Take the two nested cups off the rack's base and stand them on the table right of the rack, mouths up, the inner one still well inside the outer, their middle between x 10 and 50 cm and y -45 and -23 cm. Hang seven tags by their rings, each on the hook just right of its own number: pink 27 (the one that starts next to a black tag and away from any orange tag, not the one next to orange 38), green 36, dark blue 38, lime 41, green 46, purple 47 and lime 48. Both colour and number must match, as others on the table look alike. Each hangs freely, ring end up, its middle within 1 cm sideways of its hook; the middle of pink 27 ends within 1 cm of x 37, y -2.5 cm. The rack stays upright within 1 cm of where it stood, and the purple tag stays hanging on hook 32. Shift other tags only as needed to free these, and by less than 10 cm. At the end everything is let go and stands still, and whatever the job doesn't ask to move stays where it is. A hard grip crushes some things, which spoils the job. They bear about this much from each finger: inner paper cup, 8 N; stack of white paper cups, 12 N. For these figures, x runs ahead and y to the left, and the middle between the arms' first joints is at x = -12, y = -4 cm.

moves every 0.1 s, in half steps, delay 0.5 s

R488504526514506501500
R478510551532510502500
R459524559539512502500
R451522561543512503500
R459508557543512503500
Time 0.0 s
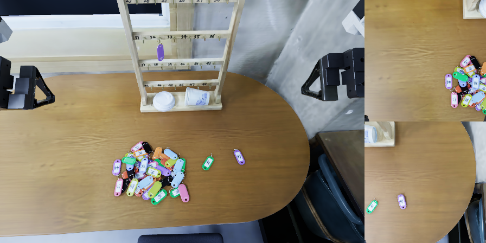C556 R568561308498587550600500504093 L432562302499588547600500503093

R460506558544512506500
R458510558544512506500
R456510554541510506500
R454510553541510506500
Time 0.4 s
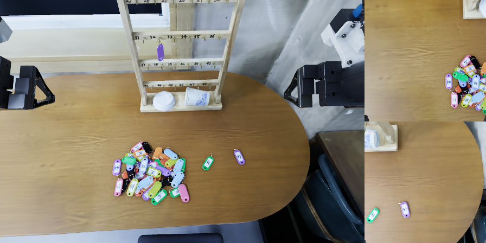C556 R561570312498583556600500503093 L432562302499588547600500503093

R453508555542512507500
R457504550541510506500
R454504550541510509500
R454504553544512509500
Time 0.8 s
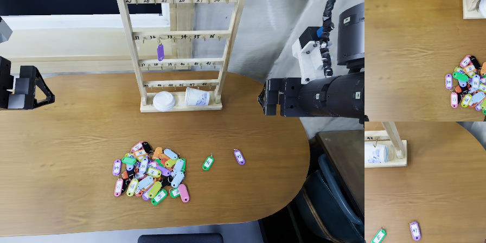C556 R553579317498576565600501502093 L432562302499588547600500503093

R459498547540510511500
R456504547538510509500
R452506552540510511500
R459504544535508510500
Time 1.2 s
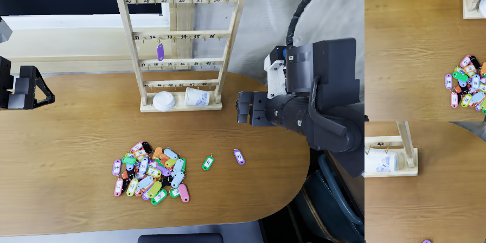C556 R546586321498569572600501502093 L432562302499588547600500503093

R457508543534508511500
R455504546539510512500
R461494538534508511500
R461500538533508513500
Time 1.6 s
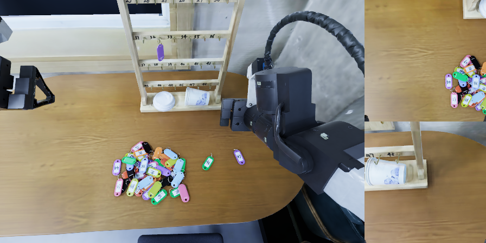C556 R537594325498558581600502502093 L432562302499588547600500503093

R458496541537510514500
R447510542537508514500
R448518538536508512500
R466494532533508513500
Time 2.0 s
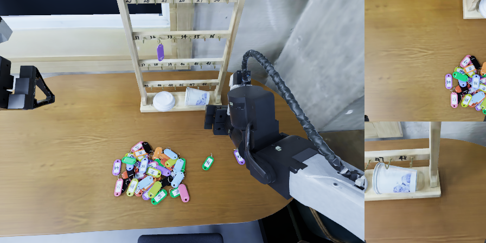C556 R530603329497552586600502502093 L432562302499588547600500503093

R475482526530508513500
R480480520524506511500
R481496515517504508500
R484506511511502506500
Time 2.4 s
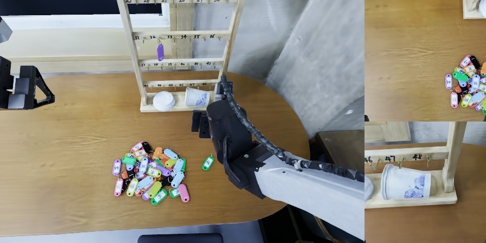C556 R523611333498544590600502501093 L432562302499588547600500503093

R487504507509502505500
R487500507509502505500
R488500506508502503500
R488504506506502502500
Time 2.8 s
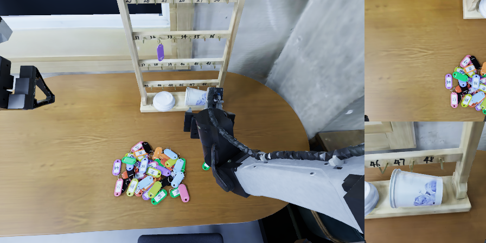C556 R519613336498536593600505500093 L432562302499588547600500503093

R488504506506502502500
R488500506508502503500
R491494505508502503500
R492486507509502505500
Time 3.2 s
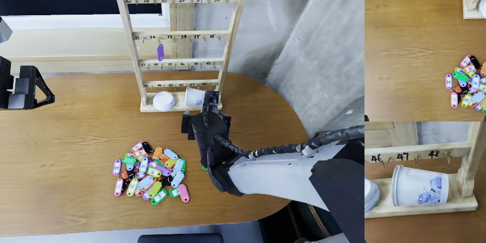C556 R518615337498536593600505501093 L432562302499588547600500503093

R494484505508502503500
R494486505508502503500
R494488505508502503500
R496490505506502502500
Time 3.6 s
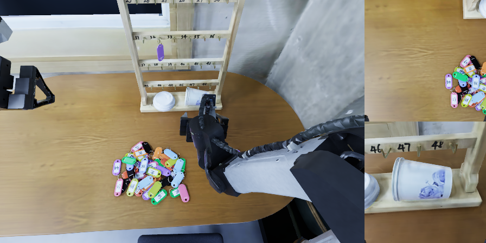C556 R517618337498536593600504501093 L432562302499588547600500503093

R498494503
R498494503
R498496503
hold
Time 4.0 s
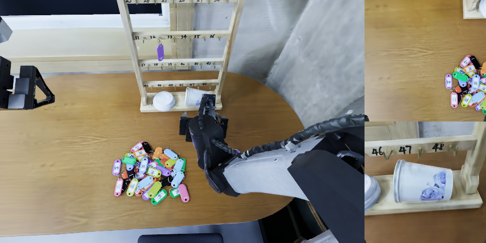C556 R517618337498535594600504501093 L432562302499588547600500503093

hold
R499498502
hold
hold
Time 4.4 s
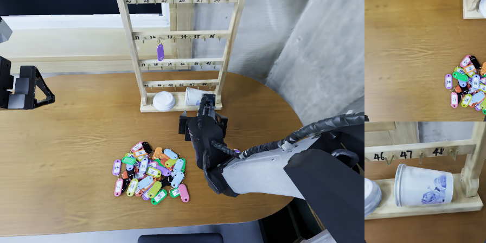C556 R516617337499533594600505500093 L432562302499588547600500503093

hold
R498510529500504503500
R497520556499508504500
R499522557499508504500
R504522556499508504500
R507520550499506504500
R501518548499504504500
R503518542
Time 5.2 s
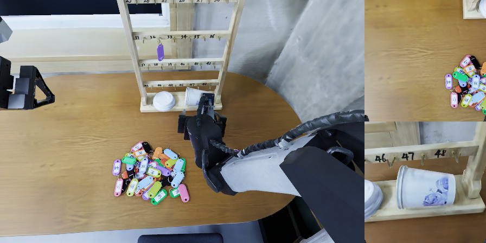C556 R515617339499532595600505500093 L432562302499588547600500503093

R503516535
R504514531
R505512519
R505510516
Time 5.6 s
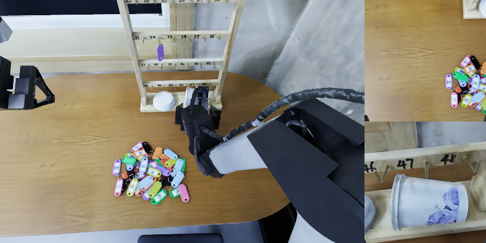C556 R514621350503533594600505495093 L432562302499588547600500503093

R505510516
R505510519
R507510520
R507510520499500502500
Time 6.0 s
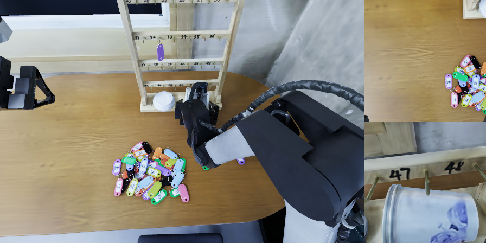C556 R514623354504533594600506494093 L432562302499588547600500503093

R507510518
R504508511
R506508505
R505506504
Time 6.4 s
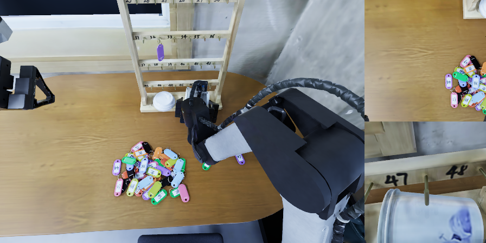C556 R514624357503533594600507494093 L432562302499588547600500503093

R505506504
R505506504
R506506502
R504506501
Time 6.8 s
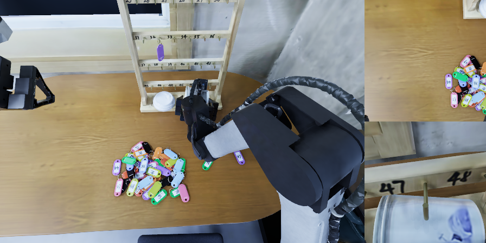C556 R514624358504532595600507493093 L432562302499588547600500503093

R500504500
hold
hold
hold
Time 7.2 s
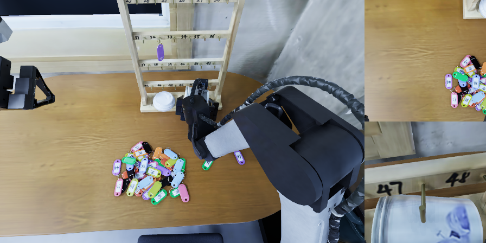C556 R515624359504533594600508494093 L432562302499588547600500503093

hold
R501500498501500498495
R500500500501500498495
R501500498501500498495
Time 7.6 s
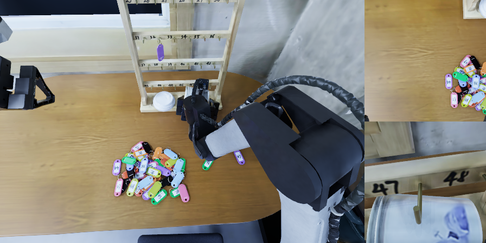C556 R515625359503533594600508494093 L432562302499588547600500503093

hold
hold
hold
hold
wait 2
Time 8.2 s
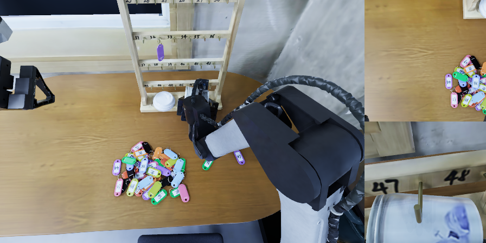C556 R515625359503533594600507494088 L432562302499588547600500503093

R501504498
R501504498
R501504498
R501504498
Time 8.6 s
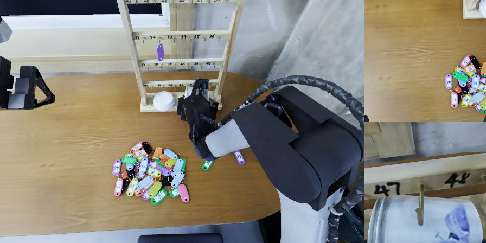C556 R515625359503532595600507494088 L432562302499588547600500503093

R501504498498500499495
R501504498498500499495
hold
hold
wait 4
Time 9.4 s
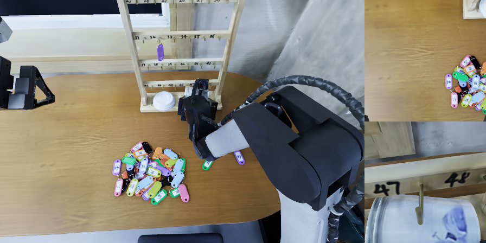C556 R515625359503532595600507494083 L432562302499588547600500503093

hold
hold
hold
R501502498499500502495
R501502498499500502495
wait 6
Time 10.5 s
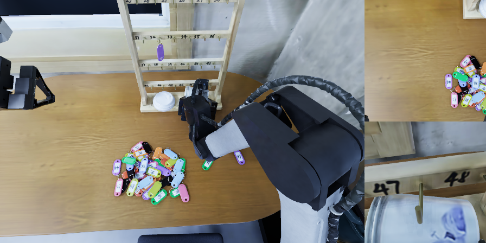C556 R515625359503533595600507494081 L432562302499588547600500503093

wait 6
R499492494
R498482486500502500500
R502480458
R504478435
R504468420500504497500
R502456418500506497500
R501452443502506497500
R498418448510504503500
R494396442515502507500
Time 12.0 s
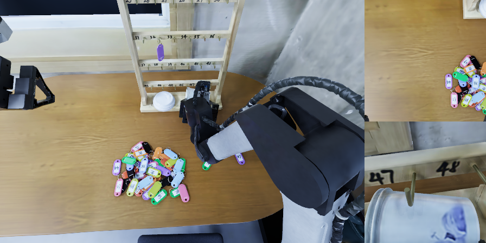C556 R517625355503535594600507494081 L432562302499588547600500503093

R493408457517518551500
R492432481516534593500
R499468502511548627500
R500486503507552642500
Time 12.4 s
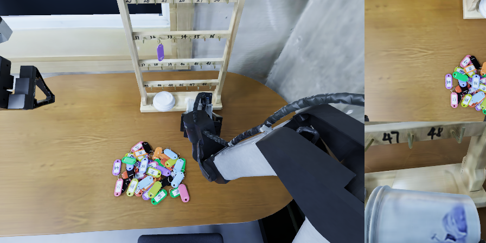C556 R517623341504539592600504494081 L432562302499588547600500503093

R527478511514542622500
R555468520520532599500
R550464521521520564500
R553456523522514550500
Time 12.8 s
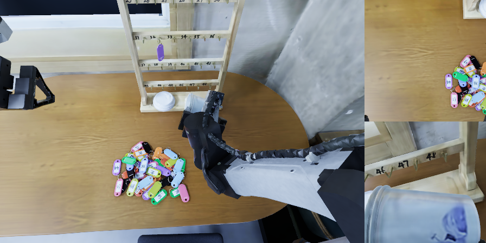C556 R516613335501535594595530488081 L432562302499588547600500503093

R548450522522508540500
R564456519519506537500
R547454518519504527500
R540450521519502527500
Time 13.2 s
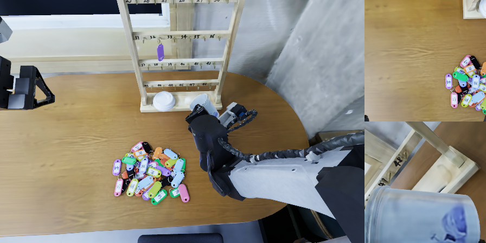C556 R522616335504536593563572470081 L432562302499588547600500503093

R544446524521504529500
R565444527520506530500
R547446524520506523500
R538454532520504523500
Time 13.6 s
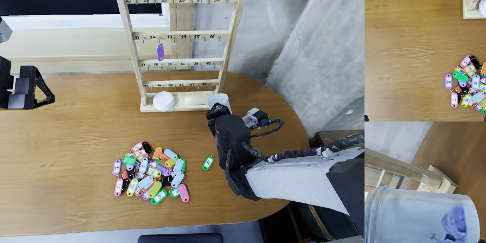C556 R535617336506536593546582466081 L432562302499588547600500503093

R541462542519506525500
R560466554518512526500
R547466551517512521500
R531470564514508521500
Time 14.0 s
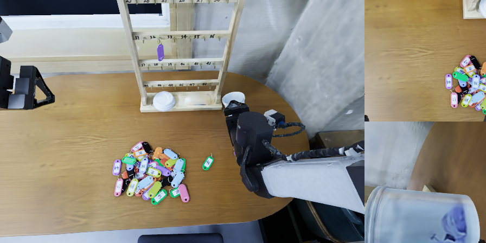C556 R546616338508535593533587464081 L432562302499588547600500503093

R528478575510508523500
R536490588503510525500
R529492568503508520500
R524490567502506517500
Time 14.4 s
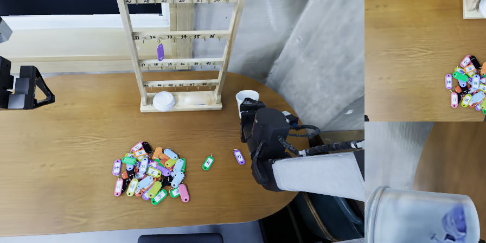C556 R555617341511535593520591463081 L432562302499588547600500503093

R522488570503504515500
R529484580505506514500
R528482575507506510500
R515482552505502506500
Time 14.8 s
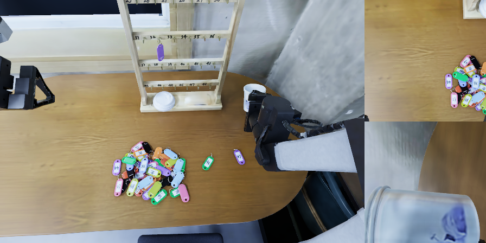C556 R562618352513537592505592462081 L432562302499588547600500503093

R506496535508500503500
R500502523510500500500
R500504523512500497500
R502494524515500497500
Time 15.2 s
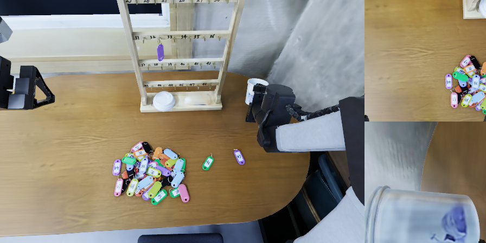C556 R567619361514540591496592460081 L432562302499588547600500503093

R500484523516500495500
R501488518512500497500
R502494514508500496500
R501500511506500495500
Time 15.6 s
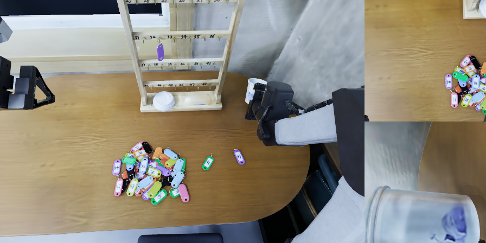C556 R567623362513543589493590458081 L432562302499588547600500503093

R501504511505498496500
R501504508504498495500
R501502508
R502502507
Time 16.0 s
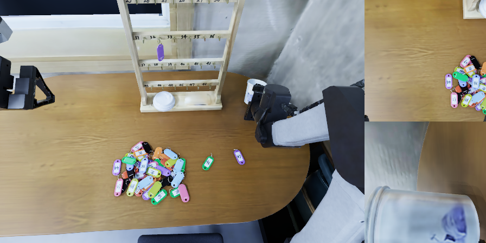C556 R567625363513540591493591460081 L432562302499588547600500503093

R502502507
R502502507
R502502507
R502502507
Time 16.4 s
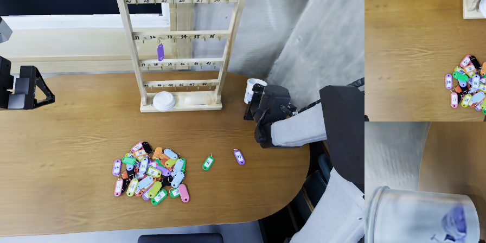C556 R567625364513539591493592462081 L432562302499588547600500503093

R501502506
R502502504
hold
hold
hold
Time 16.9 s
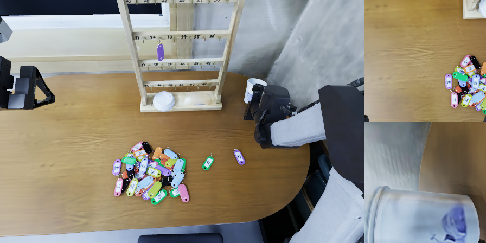C556 R567625364513538591494592462081 L432562302499588547600500503093

hold
hold
R500500500499502502504
R501498498
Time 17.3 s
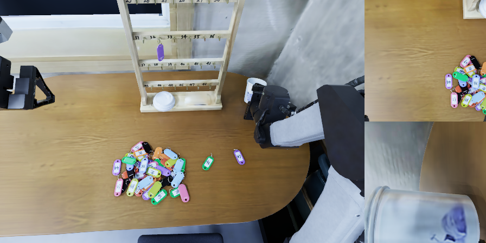C556 R567625365513538592495593463081 L432562302499588547600500503093

R501496498499502502507
R500482503504502501505
R497472500510500500500
R492470494510500500500
R491472485510500500500
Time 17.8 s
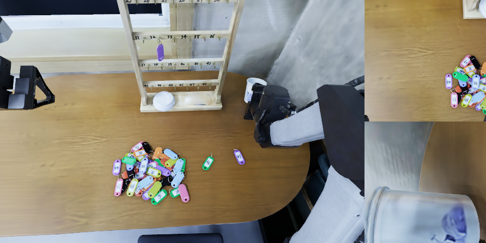C556 R567626364513540591496592460084 L432562302499588547600500503093

R491472478509500502500
R490466457504502501500
R491460440500502500500
R487428425504502501500
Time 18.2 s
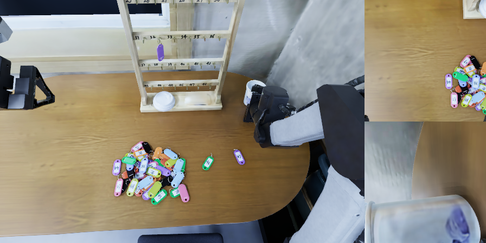C556 R567627364513541590495591459088 L432562302499588547600500503093

R481394423513500500500
R484400452512482459500
R487426480505464415500
R492468497493452378500
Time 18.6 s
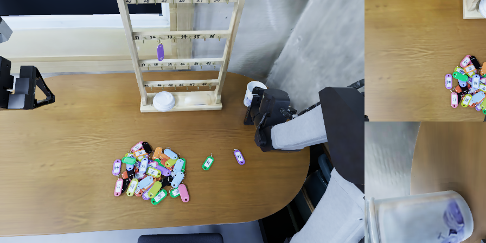C556 R567627358513543589495590457088 L432562302499588547600500503093

R494486495485446359500
R492482497486442351500
R491480498486438348500
R491478498486438345500
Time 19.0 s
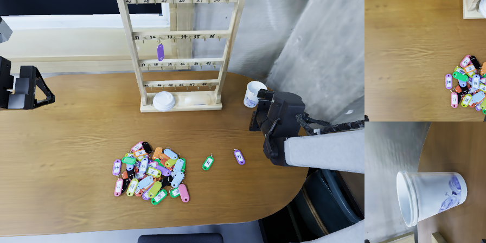C556 R566616349513540591511590459088 L432562302499588547600500503093

R491478498487436343500
R484498478478444387500
R477518457473456431500
R468518430466466466500
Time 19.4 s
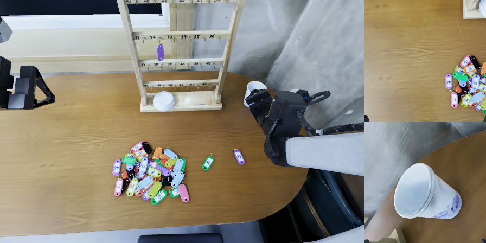C556 R566617349513542590574556463088 L432562302499588547600500503093

R464506416467470484500
R464490435478478496500
R468484447486482499495
R468484453489484501495
